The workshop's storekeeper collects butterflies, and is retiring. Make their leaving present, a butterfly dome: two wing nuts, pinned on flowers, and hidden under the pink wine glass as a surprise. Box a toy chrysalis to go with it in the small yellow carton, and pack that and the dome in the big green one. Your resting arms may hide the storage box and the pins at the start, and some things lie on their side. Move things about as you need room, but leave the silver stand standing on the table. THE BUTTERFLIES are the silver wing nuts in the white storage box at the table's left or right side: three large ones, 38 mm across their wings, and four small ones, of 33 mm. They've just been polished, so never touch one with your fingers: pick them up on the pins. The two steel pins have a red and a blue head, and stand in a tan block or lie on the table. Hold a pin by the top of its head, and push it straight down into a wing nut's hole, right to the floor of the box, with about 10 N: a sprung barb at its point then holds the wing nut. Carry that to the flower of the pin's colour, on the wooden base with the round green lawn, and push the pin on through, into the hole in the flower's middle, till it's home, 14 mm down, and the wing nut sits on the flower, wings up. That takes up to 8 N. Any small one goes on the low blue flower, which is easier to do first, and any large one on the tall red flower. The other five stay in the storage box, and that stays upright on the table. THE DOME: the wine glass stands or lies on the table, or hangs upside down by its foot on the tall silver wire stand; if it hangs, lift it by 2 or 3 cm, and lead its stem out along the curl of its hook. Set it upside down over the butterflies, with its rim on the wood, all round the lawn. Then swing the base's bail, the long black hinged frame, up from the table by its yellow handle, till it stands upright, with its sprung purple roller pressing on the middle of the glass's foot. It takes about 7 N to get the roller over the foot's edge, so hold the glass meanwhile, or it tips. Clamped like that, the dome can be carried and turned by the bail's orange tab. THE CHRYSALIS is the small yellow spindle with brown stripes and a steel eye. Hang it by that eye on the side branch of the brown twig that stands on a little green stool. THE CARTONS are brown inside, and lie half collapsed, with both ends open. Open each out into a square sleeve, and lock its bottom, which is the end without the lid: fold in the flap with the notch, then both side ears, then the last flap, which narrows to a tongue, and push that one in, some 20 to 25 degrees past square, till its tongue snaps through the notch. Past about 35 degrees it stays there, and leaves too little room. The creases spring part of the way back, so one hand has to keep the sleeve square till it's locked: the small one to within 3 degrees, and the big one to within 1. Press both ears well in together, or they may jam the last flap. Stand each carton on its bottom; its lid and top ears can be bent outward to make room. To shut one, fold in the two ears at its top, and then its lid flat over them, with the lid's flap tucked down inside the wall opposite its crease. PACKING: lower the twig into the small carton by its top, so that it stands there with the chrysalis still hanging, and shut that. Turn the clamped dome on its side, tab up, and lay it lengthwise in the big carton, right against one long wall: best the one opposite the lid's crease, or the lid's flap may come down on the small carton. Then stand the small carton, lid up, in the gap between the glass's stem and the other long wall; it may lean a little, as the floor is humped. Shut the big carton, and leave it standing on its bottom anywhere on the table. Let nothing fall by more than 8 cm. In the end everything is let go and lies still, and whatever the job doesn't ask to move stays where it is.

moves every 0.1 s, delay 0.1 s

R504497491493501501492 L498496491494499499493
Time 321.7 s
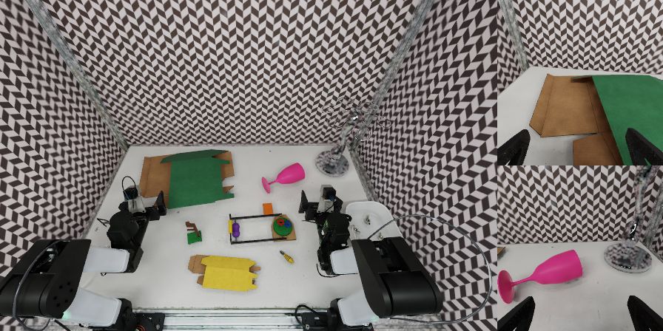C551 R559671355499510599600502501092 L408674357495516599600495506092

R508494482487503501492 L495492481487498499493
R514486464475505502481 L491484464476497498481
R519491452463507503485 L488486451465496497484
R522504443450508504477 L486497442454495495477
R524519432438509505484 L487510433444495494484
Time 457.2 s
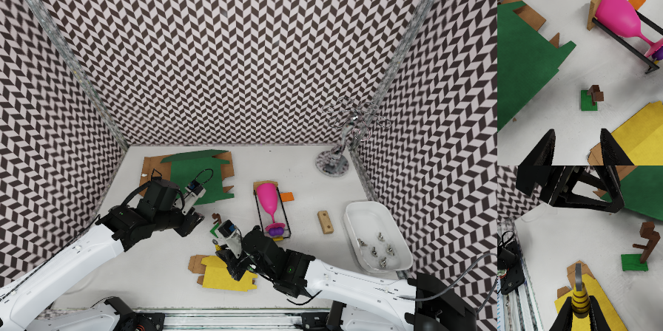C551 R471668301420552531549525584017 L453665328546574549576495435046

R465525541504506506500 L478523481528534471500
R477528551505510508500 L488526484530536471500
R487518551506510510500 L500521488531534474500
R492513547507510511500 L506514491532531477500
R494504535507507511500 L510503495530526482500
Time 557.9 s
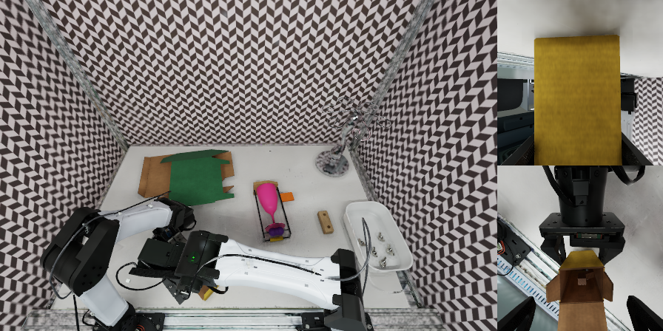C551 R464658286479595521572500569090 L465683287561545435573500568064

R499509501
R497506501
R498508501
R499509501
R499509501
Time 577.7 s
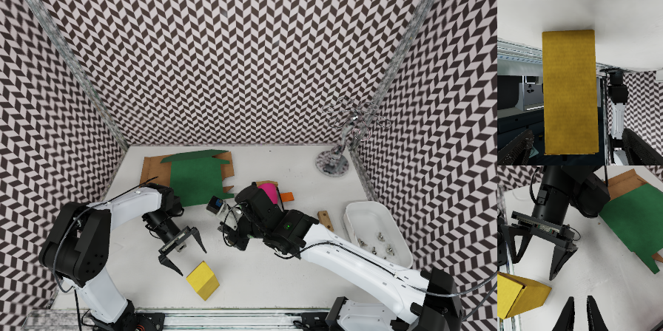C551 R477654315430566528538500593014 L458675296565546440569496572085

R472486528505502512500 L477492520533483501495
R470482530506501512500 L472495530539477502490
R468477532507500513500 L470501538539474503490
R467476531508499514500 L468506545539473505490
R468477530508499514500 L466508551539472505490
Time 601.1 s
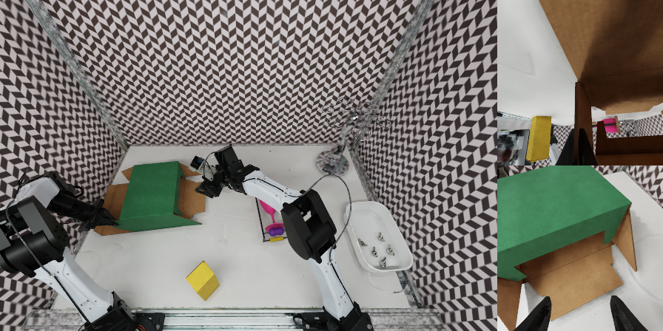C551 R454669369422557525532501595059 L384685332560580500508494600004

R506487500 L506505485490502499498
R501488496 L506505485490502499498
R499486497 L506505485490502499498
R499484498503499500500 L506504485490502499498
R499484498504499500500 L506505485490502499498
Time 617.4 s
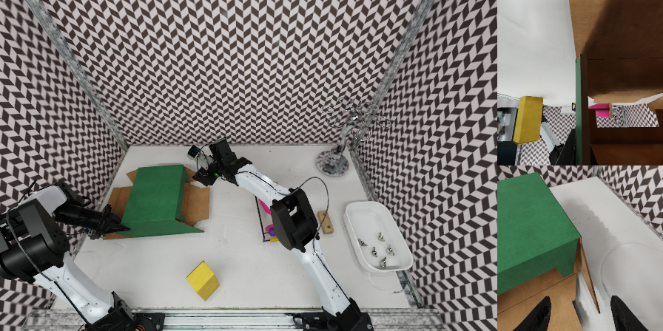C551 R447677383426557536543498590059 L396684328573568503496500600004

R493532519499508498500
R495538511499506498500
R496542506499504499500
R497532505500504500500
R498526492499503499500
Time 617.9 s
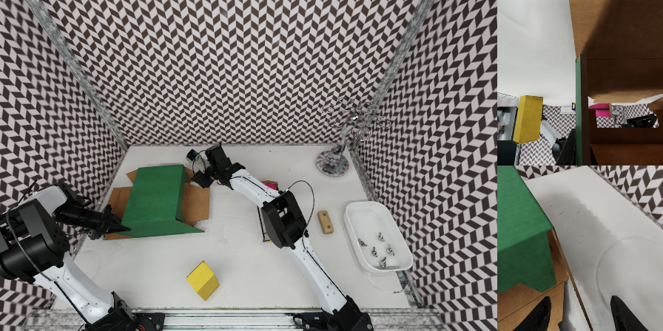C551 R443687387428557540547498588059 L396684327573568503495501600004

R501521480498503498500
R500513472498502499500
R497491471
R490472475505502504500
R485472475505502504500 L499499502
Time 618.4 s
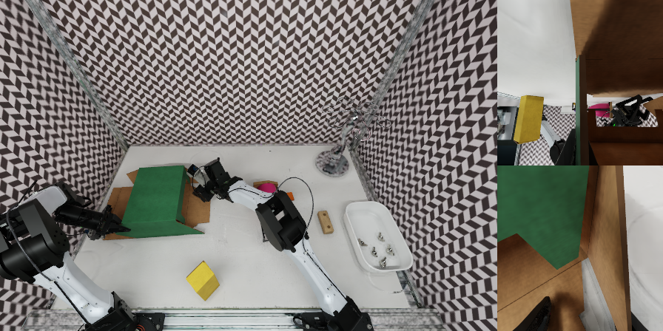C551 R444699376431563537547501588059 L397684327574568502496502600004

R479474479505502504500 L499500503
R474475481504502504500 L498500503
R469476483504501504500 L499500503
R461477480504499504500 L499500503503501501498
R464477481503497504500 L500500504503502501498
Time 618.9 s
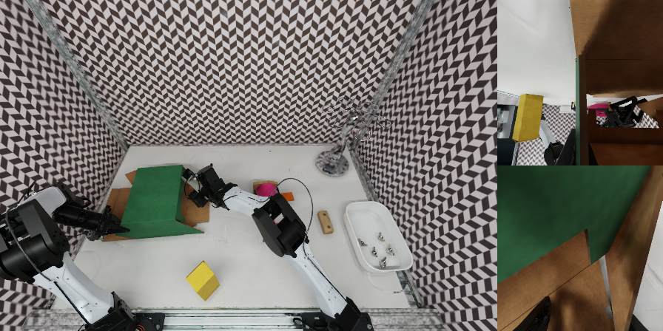C551 R439697373434562542553499585059 L396684327574567503493503600004

R469484481503495503500 L501500504503502501497
R498495485500494501500 L501500504504503501497
R514493485500491502500 L501500504504503501497
R528490484500488502500 L501500504504503501497
R538481485501488501500 L502500505504502501497
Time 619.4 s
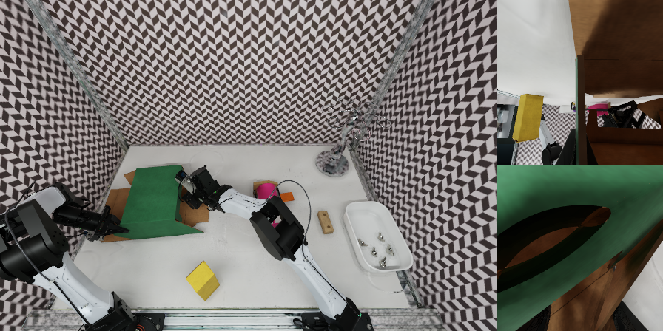C551 R438696367431561538547500588059 L396684326574568502494503600004

R542474488502488502500 L501499505504502501497
R537470493504490503500 L501499504504502501497
R525470481504492504500 L500499504504501501497
R513474468504494504500 L500499504504501501497
R507478457503495503500 L500499504504501501498
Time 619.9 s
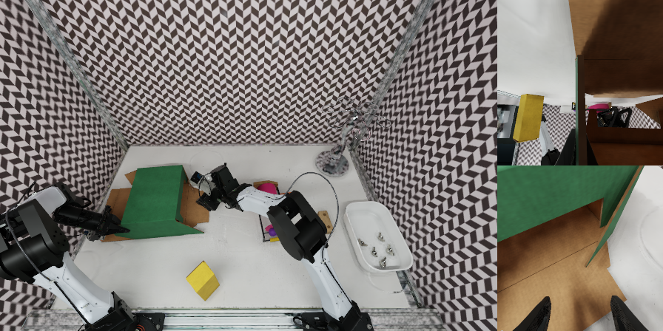C551 R452691361428562531540501592059 L396684326574567502494503600004

R503478453503496503500 L500499504504502501497
R504476455504498503500 L500499504504502501497
R507476461504500503500 L500499504504502501497
R509478464503502502500 L500499504503501501498
R510479465502503502500 L500499504503501501497
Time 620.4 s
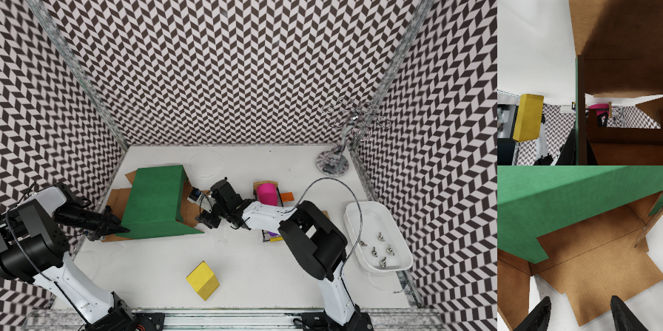C551 R453687341425561527533500594059 L396684326574567502495503600004

R511482465502504502500 L499499504503501501497
R510492467502504502500 L499499504503501501498
R508500471502504501500 L499499504503501501497
R503517484501504501500 L499499504503501501498
R500529495501505501500 L499499504503501501497
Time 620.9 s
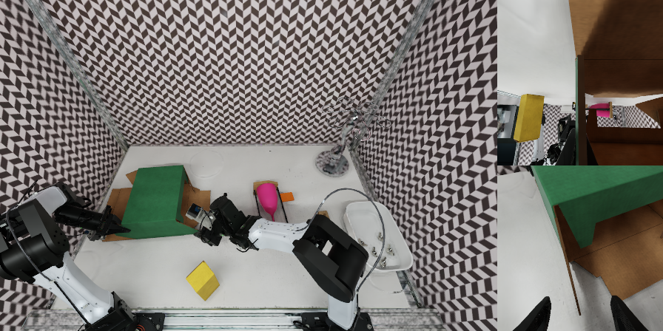C551 R455687326425561526533500595059 L397684326574567502495502600004

R499523504502505502500 L498499504503500501497
R501519519501505500500 L498499504
R503510530500504500500 L498499504
R499502540501503500500 L498499504
R496499545 L498499504
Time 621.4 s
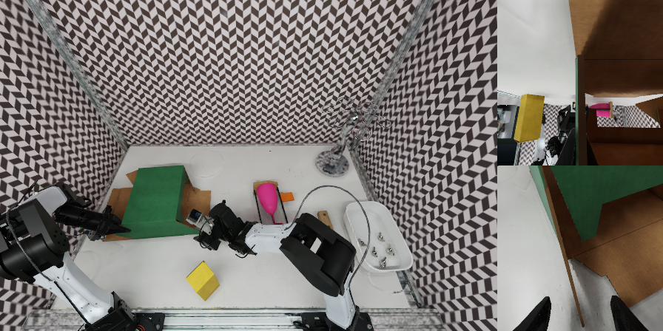C551 R453691332424558530536499593059 L397684326574567502495502600004

R494504540 L498500504
R492508534 L498500502
R486508529
R481508525
R475508518
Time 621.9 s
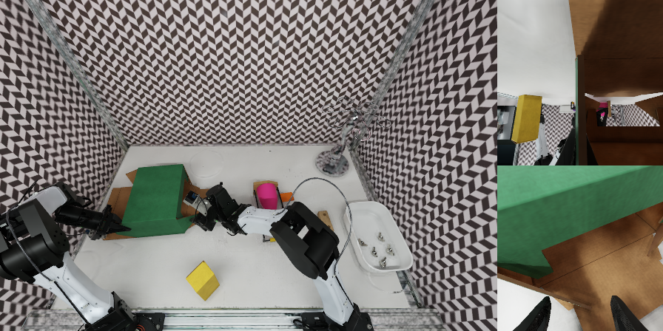C551 R446690346424557530536499593059 L397684328574567504494500600004

R472508513
R481507509
R489506503
R510501506
R525497511
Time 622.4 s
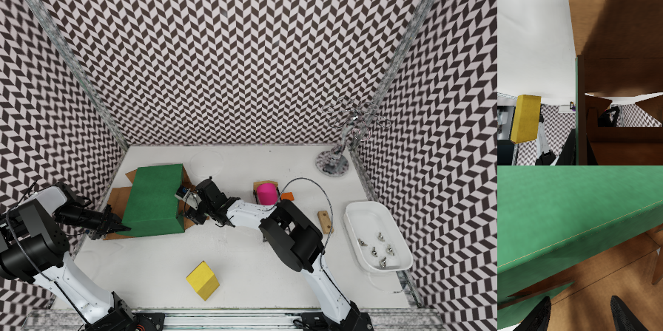C551 R440691350425559530536499593059 L396684328574567504494500600004

R534494515
R541481510500501499494
R541463504501500500494
R535446489502499501488
R529439480502498502488
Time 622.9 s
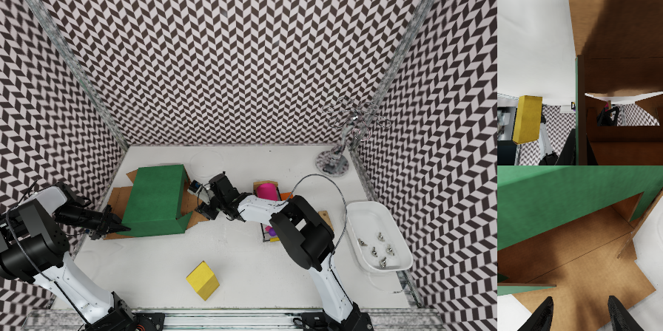C551 R453686354426560532539499592051 L396684328574567504495499600004

R528442473501498500488
R530450472499498499488
R524473479498499497488
R517493486497499496488
R511508491496499495488
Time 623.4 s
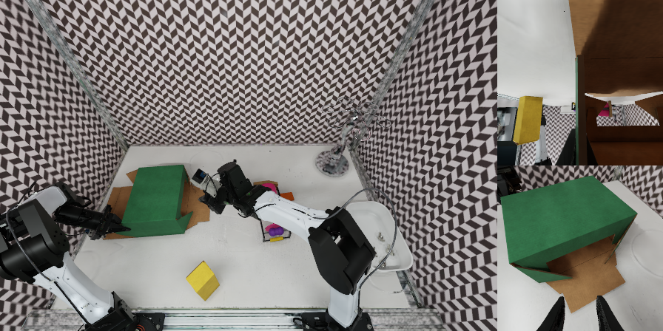C551 R458664348423555533538497593030 L396684327574568504496499600004

R510513494496500495488
R509510495497500497488
R508508497498500497490
R508508497498500498492
R507507497498500498494
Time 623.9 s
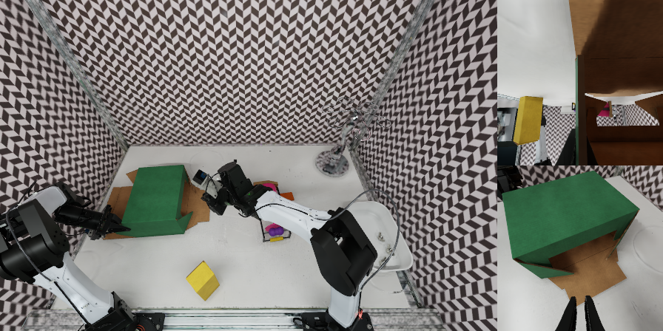C551 R459665346424557532537498593006 L396684327574568504496499600004

R507507497498500498495
R507507497
R507507497
R507507497
R506505497
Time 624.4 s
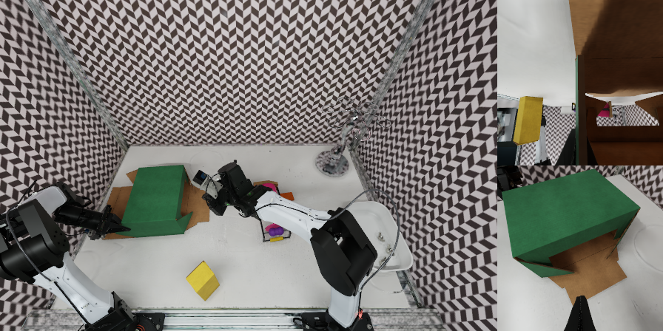C551 R460666346424558531537499593000 L396684327573568504496500600004

R505502498
R503498499
R502497500
R502496500
R502496500
R502496500
R502496500
R502496500
R502496500
R502496500
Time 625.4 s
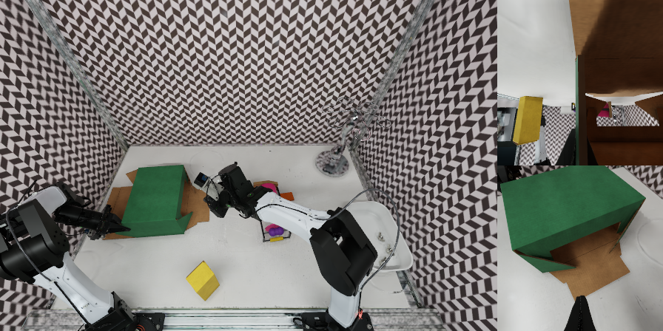C551 R461668345425560530537500593000 L396684327573568504495500600004

R501495501
R500497500
hold
hold
R505512503 L498500500500500498498
R510526507501499502500 L496500499501500495497
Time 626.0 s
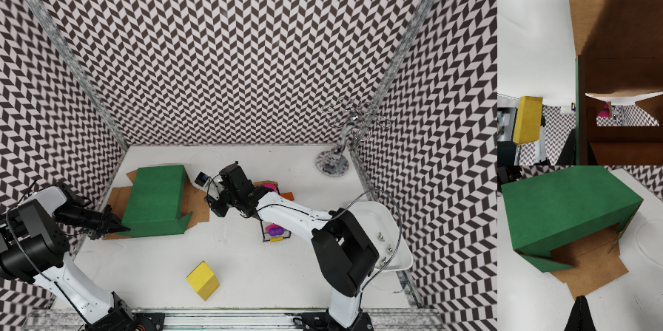C551 R461668345425559530537500593000 L396684327573568504495500600004

R512533509 L496499499501500493498
R511536512503499504500 L495501499501501491498
R506536513504498505500 L496502499501501489498
R503539512503498505500 L498502499501500488498
R499543510502498503500 L499501499501500487498
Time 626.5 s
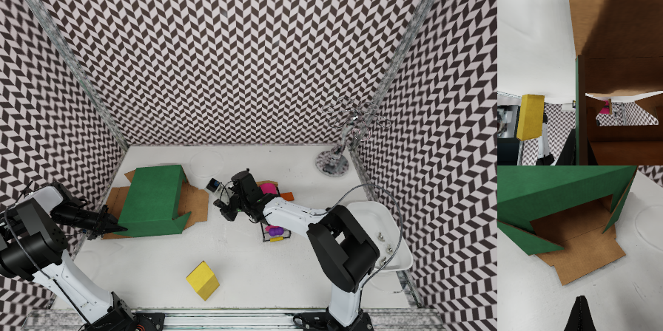C551 R469681347424558530537500593000 L393684327576565503496499600004

R494542508502498503500 L498500499501499485498
R488541505503498503500 L500499499501499487498
R485543502502498503500 L502500499501499490498
R488531501 L504500499500499492498
R490518500 L504500500500499493498
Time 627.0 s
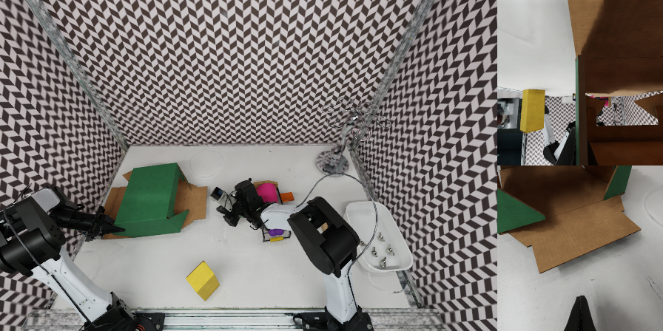C551 R468696349423557530537500593000 L392684327581559504496498600004

R479507499502499502500 L504500500500499493497
R467504497502499503500 L504500500500499493498
R460504497 L504500500500499493498
R459504499 L504500499500499493498
R472500504500503502500 L504500500500499493497
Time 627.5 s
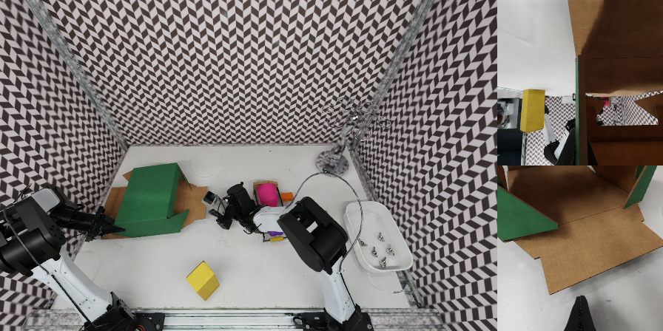C551 R458695347421554528533498595000 L392684327581559504496498600004

R482497505499504503500 L505499499499499494498
R485494500499502503500 L510500499499501498498
R484489499500501504500 L513501499498501501498
R477480498501501504500 L515502499498501504497
R470471497501500504500 L516502499498502507498
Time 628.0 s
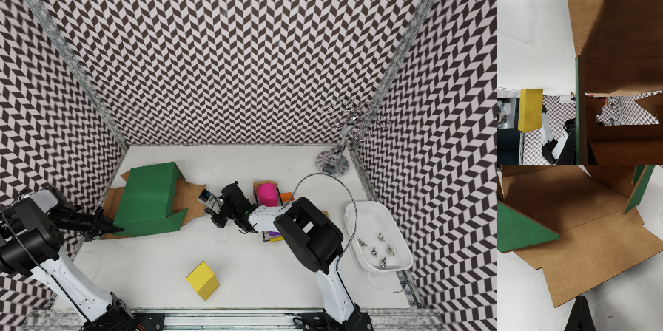C551 R457695349422555532537499593000 L392684327580559506493498600004

R461466495501498505500 L515503499499502509498
R457463493502497506500 L515503498498503508498
R458467490502497506500 L516503497498503505498
R469479489500497504500 L515503496498503502497
R476490491 L510503496
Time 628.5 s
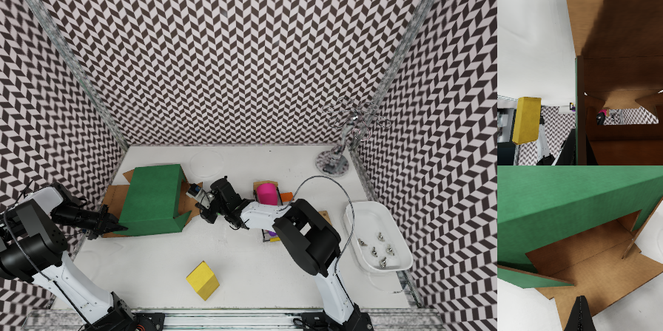C551 R447685349420551532536498593000 L395684328574567505495498600004

R485498499 L503502497
R486500502 L502501497
R486502504499503500500 L502501497
R486506502498503500500 L502500498
R485511500498502499500 L502500497
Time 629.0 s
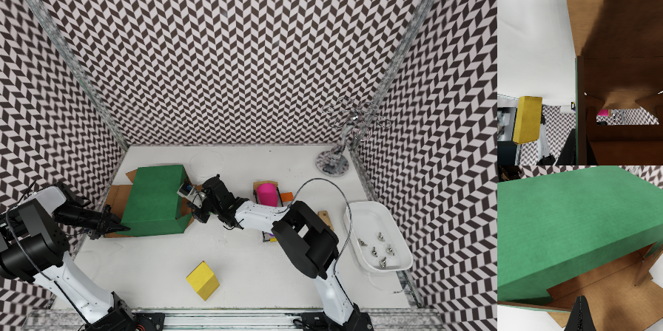C551 R442679347418549531534498594000 L396684328574567504495499600004

R485513500497502498500 L502500497
R488515502497503498500 L502500497
R491515502498503498500 L502500498
R494515502498503498500 L502500497
R495515502498503498500 L502500498
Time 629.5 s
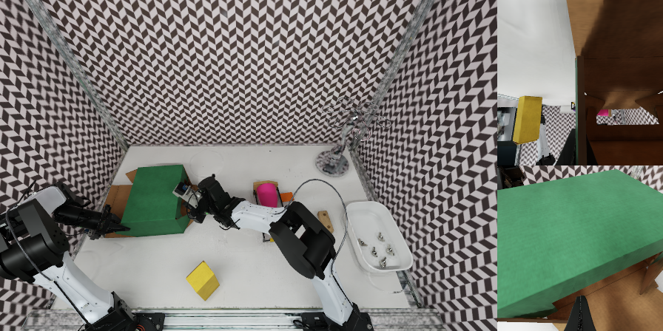C551 R439679347418549530534498594000 L396684328574567504495499600004

R495515502498502498500 L502500498
R494514502498502499500 L502501498
R494514502498502499500 L502501498
R494514502498502499500 L501501498
R494514502498502499500 L501501498
R494514502498502499500 L501501498
R495512501 L501501498
R496505501 L501501498
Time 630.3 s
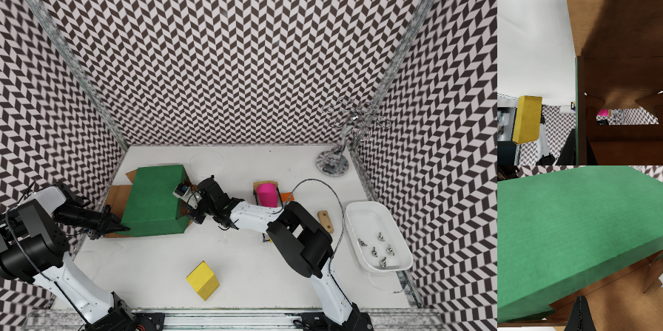C551 R439683347420551530535499594000 L396684328574567504495499600004

R497498502 L501501498
R498494503
R498495503
R498496502
R498496502
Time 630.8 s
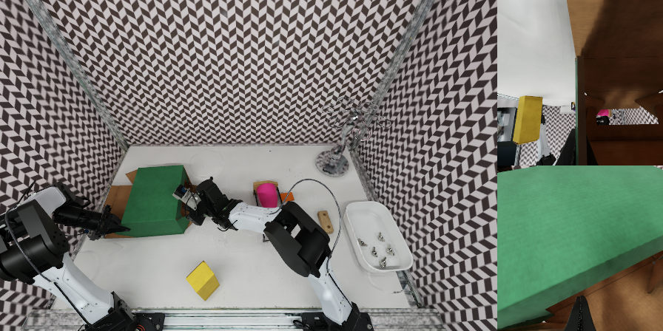C551 R439684347420552530535500594000 L396684327574568504495499600004

R498496502
R498496502
R498496502
R498496502
R499497501
R499498501
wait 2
R514500502500501499500
R529501504
R538502505
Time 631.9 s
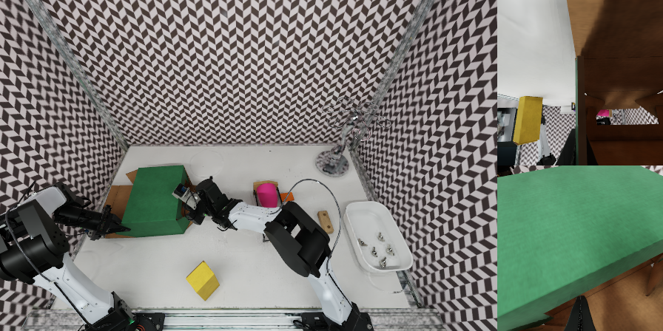C551 R439685347420552531536500593000 L396684327574568504495499600004

R546496505500500498500
R546483506
R538477502503497502500
R535487499503496502500 L497499500501500496498
R532499497502496501500 L494499500501500493498
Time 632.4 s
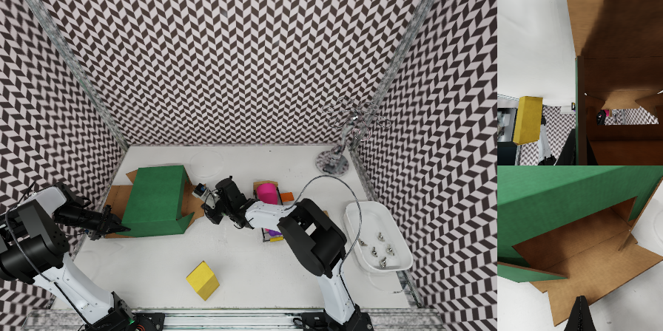C551 R455687350424556532540501592000 L396684327574568504496499600004

R525504494502496500500 L494499499500499493497
R520507495502496501500 L494498500500499491497
R514504497503496502500 L495497500499498490498
R512504498504496503500 L495497501499498490498
R512507498503496502500 L496497501499498490498
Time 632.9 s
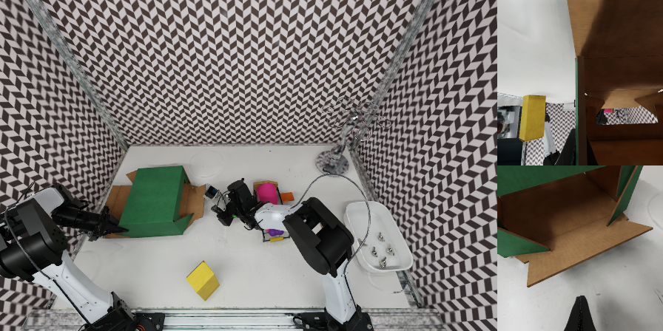C551 R464693350424556531539501592000 L395684327577564503498497600004

R509506498502497502500 L497497501499497492497
R506508496501497501500 L498497501499497492498
R503511494500497500500 L498497501499497491497
R503515493500497500500 L497496502498497491497
R503518492499497499500 L497496502498497490498
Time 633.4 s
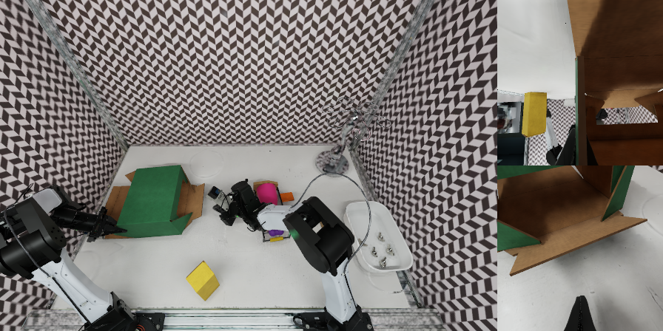C551 R465693351422554533539499592000 L394684326580560503498496600004

R504518493499497499500 L497496502499497490497
R504516494499497499500 L498496502499497490498
R504513493499497499500 L499496502498496491498
R504510493499497499500 L500496502498496492498
R504508493499497499500 L500496502498496493497
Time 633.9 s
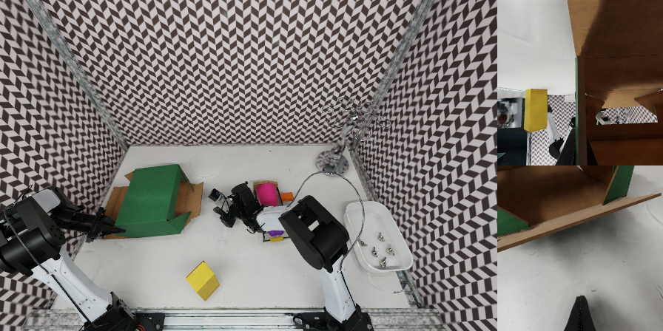C551 R465697351422554533539500592000 L393684326582558503499496600004

R504508493499497499500 L500496502498496493498
R504508493499497499500 L500496502498496493498
R504508493499497499500 L500496502498496493498
R504508493499497499500 L500496502498496493498
R504508492499497499500 L500496502498496493498
R504508493499497499500 L501496502498496494498
R504507493 L502496502498497495498
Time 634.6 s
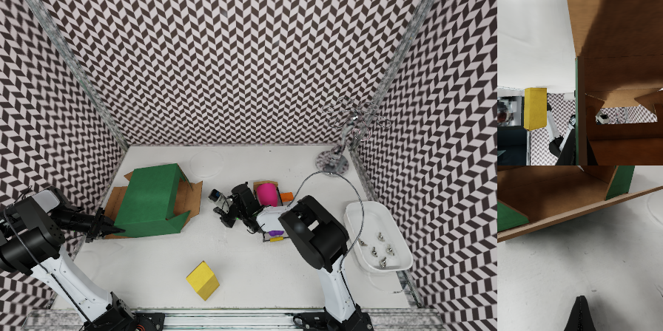C551 R465697350422554532538500593000 L392684327583555505497496600004

R504506495 L503496500497498497498
R504505495 L503496500497499497497
R504505495 L503496499497499497498
R504505495 L503496499497499497498
R504505495 L503496499497499498498
R504505495 L503496499497499498498
R503504496 L503496499497499498497
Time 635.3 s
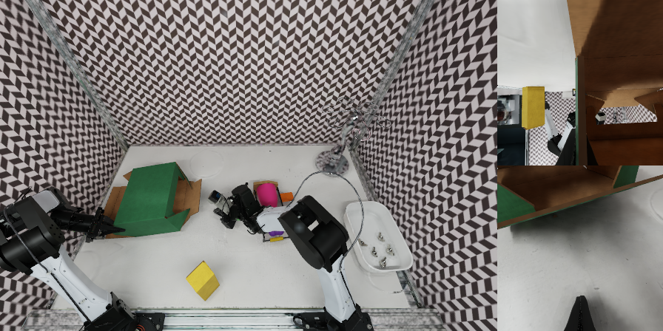C551 R465698349422554531537500593000 L392684327584554506496495600004

R502502498 L503496499497499498498
R502502498 L503496499497499498498
R502502498 L503496499497499498497
R502502498 L503496499497499498498
R502502498 L503496498497499498498
R502502498 L503496497497499498498
R502502498 L503497497497500498498
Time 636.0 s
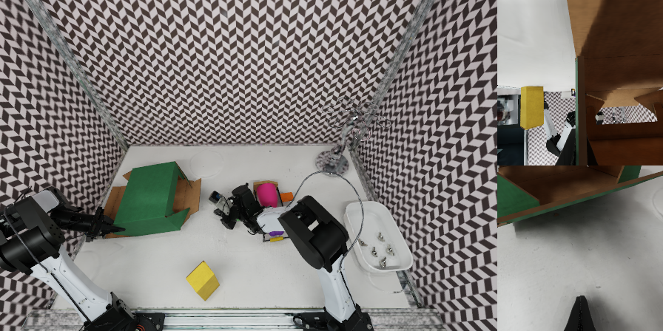C551 R465698349422554531536500593000 L392684328584554506495495600004

R501502498 L503497497497500498497
R501501499 L503497497497500498498
L503497496497500498498
L503497496497500498498
R495500499500500501500 L506498497497500501498
R489499498 L509499497497501505498
R484498498501500503500 L511500497497500509498
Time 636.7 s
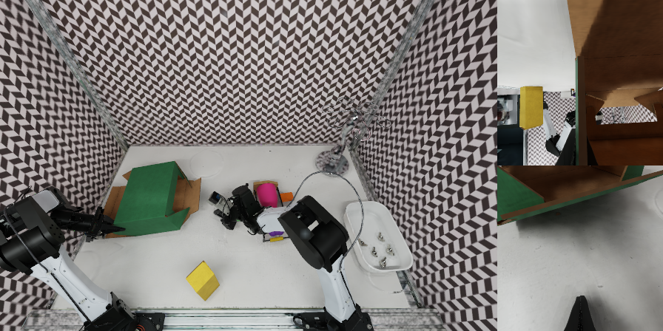C551 R465699349422554530536500593000 L392684328584554506495497600004

R480496499501500504500 L511501497498500512498
R477492501502501505500 L508504498500501516498
R476489504502502505500 L502509501502502519498
R482488507502503504500 L497511502504502517498
R488490507502503503500 L494509503504502514498
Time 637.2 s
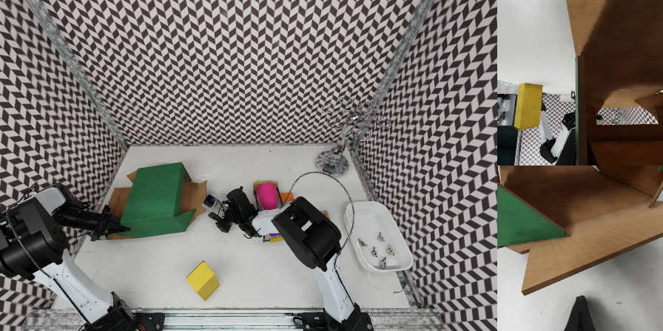C551 R459700346419552528533500594000 L398681327580560503494502600004

R487491507501504502500 L491509503504502511498
R481492506501504502500 L491510503505502510497
R475491505501503502500 L491509503505502510498
R473491503500503501500 L490509503505502510498
R477489503500503500500 L490509503505502510498
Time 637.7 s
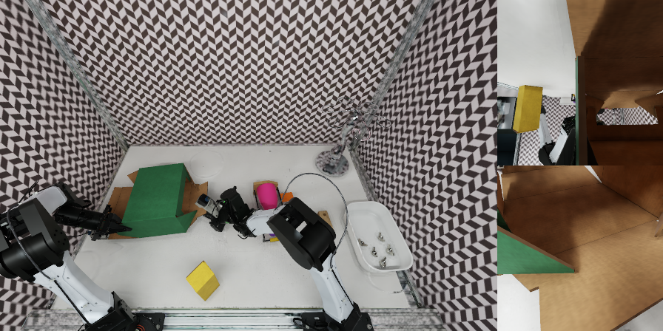C551 R452698347418550529533499594000 L399681327579562503494503600004

R479486503499504500500 L491510502505502510497
R478477503501503502500 L491510502505502510498
R474471502502502503500 L491510502505503510498
R471465501503501505500 L491510502505504510498
R469461500503500506500 L492510501506505510498
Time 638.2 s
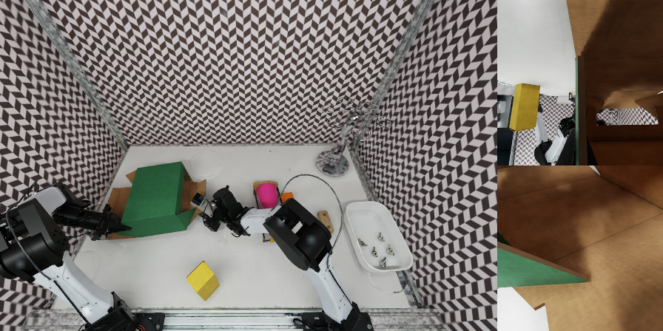C551 R450699348423556530537501593000 L398681327579561505491503600004

R469461498504499507500 L492511501506505511498
R466457497505497508500 L493511501506506511498
R463454496507496509500 L494511501506506511498
R461452495507496511500 L494511501506507511498
R460451494508495512500 L494511500506507511498
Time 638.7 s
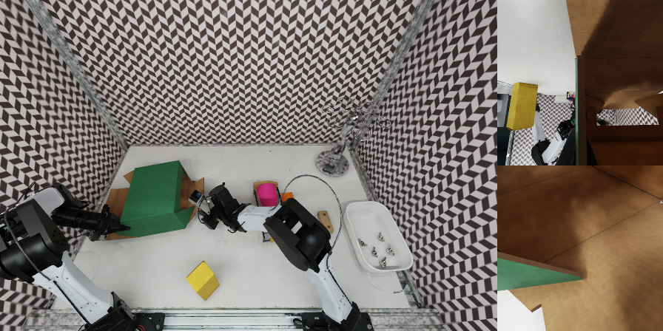C551 R450698349427561531541503591000 L398681327579560507488504599004

R459449492508494513500 L495512500506508511498
R457447492509493513500 L495512500506508511498
R455445491509493513500 L496512500506508511498
R454443490509493514500 L496512500506508512498
R454444489510492515500 L496512500506509512497
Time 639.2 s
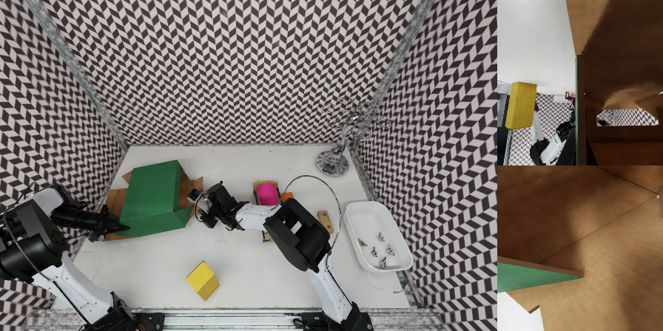C551 R450698350429563532543503590000 L397681327579560508487504599004

R454445489510492516500 L497512500506509512497
R454445488510491516500 L497512500506509512497
R454445488510491516500 L497512500506509512497
R454445488510491516500 L497512500506509512497
R454445488511491517500 L497512500506509512497
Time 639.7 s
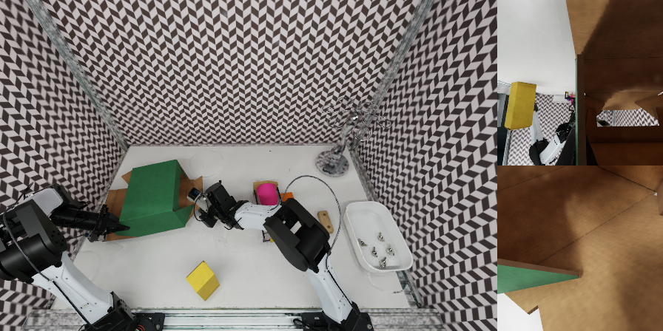C551 R450698350431564532544503590000 L397681327579560508487504599004

R454445488511490517500 L497512500506509511497
R454445488511490517500 L497512500506510511497
R454445488511490517500 L497512500506510511497
R454445488511490517500 L497512500506509511497
R454445488511490517500 L497512500506509511497
R454445487511490517500 L497512500506509511497
R454445488511490517500 L497512500506509511498
R500500500500500500505 L500500500500500500497
R500500500500500500505
R498499499500500500505
R498498499500500500505 L499503500
R498499499500500500505 L498505502502501503497
R498498499501500500505 L497506502503502503497
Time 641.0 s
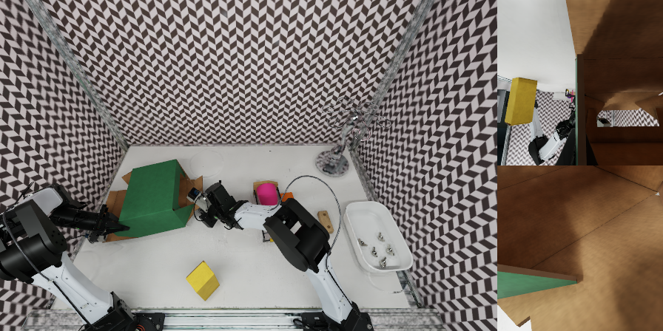C551 R450698350430564532544503590000 L398679327580559507486506599004

R498499499500500500505 L497505502503502503497
R510497500502498501500 L497505502503501503497
R522496500503497502500 L497506502503502503497
R531494499504496503500 L497506502503502503497
R534482503505496505500 L497506502503502503497
R535481503506495504500 L497505502503501503497
